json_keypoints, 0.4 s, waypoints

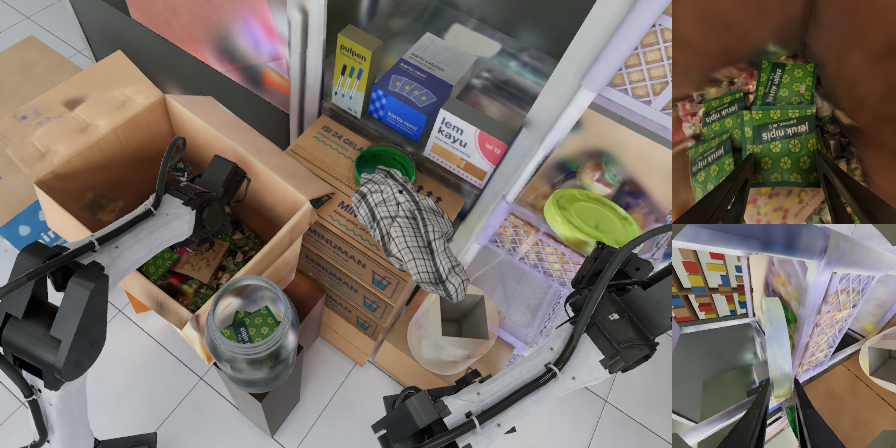R 166 -503 695, 74 -46 -50, -42 27 -87, 23. L 406 122 485, 44 21 -88, 31 -95 -7, 62. Camera -81 -10 1297, 49 -15 -86, -16 -98 8
{"right": {"points": [77.5, -448.6, 754.6, 175.0, -509.3, 713.7, 157.1, -497.7, 676.4]}, "left": {"points": [353.9, 97.4, 589.6, 419.0, 83.8, 481.7, 393.6, 161.2, 487.5]}}

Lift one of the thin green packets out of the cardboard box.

{"right": {"points": [88.9, -462.9, 730.0, 184.8, -522.8, 685.5, 169.7, -510.4, 652.8]}, "left": {"points": [324.9, 96.6, 662.2, 386.2, 70.9, 555.0, 378.7, 148.3, 560.5]}}
